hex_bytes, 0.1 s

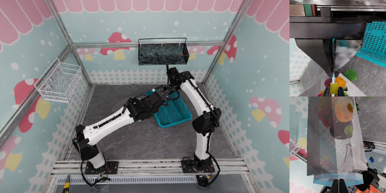R 53 583 459, -82 54 -18, 54 62 -58, 1. L 35 570 427, 13 61 78, 52 63 -58, 10. Camera 876, 0 77 63, 100 0 0

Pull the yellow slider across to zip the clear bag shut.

800800800800800800FFF7A77F97C28057F8801FFF
